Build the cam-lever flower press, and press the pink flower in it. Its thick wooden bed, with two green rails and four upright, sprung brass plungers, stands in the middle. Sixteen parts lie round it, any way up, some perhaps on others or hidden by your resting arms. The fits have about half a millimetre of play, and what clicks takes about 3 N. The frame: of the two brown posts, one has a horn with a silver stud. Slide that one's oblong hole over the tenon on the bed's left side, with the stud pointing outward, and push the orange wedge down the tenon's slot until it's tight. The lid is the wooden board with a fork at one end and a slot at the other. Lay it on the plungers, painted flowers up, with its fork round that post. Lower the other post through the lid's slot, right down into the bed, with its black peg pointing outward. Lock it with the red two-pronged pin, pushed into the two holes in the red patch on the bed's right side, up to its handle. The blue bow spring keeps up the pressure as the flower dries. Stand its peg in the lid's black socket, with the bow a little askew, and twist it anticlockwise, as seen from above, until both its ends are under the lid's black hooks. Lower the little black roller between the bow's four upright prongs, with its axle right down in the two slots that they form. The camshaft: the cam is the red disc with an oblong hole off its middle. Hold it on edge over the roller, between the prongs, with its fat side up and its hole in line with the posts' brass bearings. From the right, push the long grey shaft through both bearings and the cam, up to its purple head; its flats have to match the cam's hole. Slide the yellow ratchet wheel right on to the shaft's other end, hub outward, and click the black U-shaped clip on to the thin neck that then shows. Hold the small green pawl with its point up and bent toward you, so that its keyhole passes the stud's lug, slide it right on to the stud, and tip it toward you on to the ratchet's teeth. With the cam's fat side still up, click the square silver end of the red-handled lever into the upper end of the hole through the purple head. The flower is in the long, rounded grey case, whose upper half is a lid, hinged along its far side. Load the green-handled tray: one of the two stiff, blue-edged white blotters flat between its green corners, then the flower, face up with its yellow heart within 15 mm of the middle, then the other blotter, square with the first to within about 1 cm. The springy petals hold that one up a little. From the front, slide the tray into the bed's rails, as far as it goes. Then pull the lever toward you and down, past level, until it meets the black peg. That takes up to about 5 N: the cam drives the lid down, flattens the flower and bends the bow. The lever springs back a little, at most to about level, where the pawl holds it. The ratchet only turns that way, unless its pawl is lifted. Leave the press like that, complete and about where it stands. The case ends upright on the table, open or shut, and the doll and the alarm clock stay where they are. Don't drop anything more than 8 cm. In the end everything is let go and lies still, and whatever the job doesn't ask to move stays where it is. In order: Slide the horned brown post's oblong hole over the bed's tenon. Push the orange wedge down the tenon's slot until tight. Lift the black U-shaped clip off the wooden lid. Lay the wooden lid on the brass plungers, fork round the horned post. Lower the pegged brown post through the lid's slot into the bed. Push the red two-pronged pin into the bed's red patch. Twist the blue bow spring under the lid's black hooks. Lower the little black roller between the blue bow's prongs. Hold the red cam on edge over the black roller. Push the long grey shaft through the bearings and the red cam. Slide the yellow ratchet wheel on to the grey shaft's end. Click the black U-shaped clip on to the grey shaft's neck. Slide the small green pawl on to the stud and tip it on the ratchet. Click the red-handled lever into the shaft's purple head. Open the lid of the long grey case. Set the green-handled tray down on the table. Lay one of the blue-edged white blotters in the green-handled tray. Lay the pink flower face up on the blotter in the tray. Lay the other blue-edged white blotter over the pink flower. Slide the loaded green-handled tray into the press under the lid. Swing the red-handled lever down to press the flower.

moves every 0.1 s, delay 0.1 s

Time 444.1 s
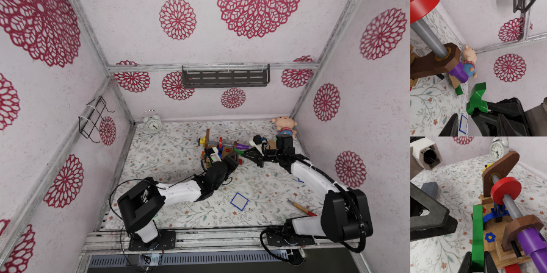C550 R543671363413536533538508592010 L535668361558515580533406494037

hold
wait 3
R500501502505500499492 L499499500497501501500
R500503503509499498492 L497497501493503501500
R499504504515499497492 L496493500487505502500
R499504506521500496492 L498486500483507501500
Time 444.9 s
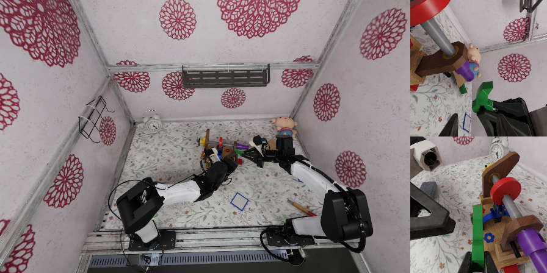C550 R543672363413535534537503593010 L534670360558522579535406500037

R499502508526500495492 L498483503479506501500
R499498509529501494492 L498487502476507502500
R500493511532502494492 L496496502474507503500
R501490510532503494492 L495502501472506504500
R501488509526503496492 L496505498478505504500
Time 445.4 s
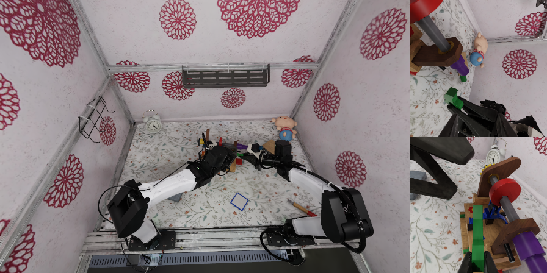C550 R542677364414529541536477591010 L533662363562540568535409521037

R502487508526503496492 L497505498478504503500
R502486507527504496492 L497509499477504503500
R502488505522503496492 L498509501481503502500
R501487504524504496492 L498509502479502502500
R502484503526504496492 L499510500476502502500
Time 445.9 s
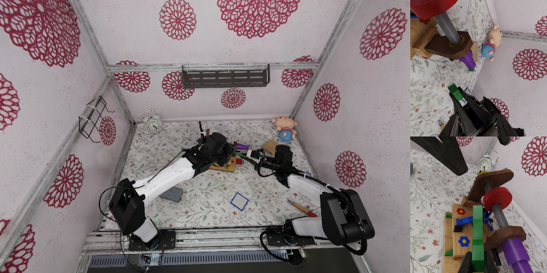C550 R543676365415522548535455582010 L531660363563554556537416540037

R502486501525504497492 L500509502474501501500
R503485502523504497492 L499509502473500500500
R503484504518504498492 L499513499475500501500
R502486504513504499492 L500514498478500501500
R502489504509504499492 L500513497484500501500
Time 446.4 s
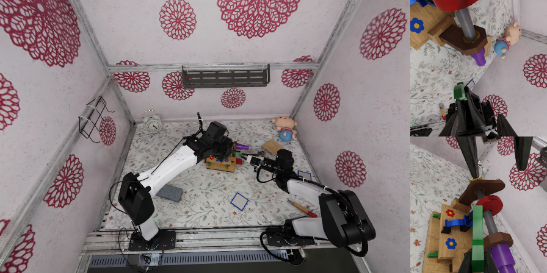C550 R543674364416514553534439571010 L531661365563566541536429560037

R502492503506503500492 L499510498489500500500
R502493503505503500492 L500507500493500500500
R502494502504503500492 L500504503496500500500
R502495502503502500492 L501503504497500500500
R501497501 L501502505
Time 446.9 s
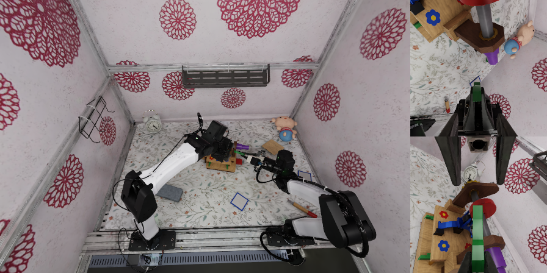C550 R543672365417511555536435567010 L531663363562570536536434566037

L501502504
L501502502
hold
hold
hold
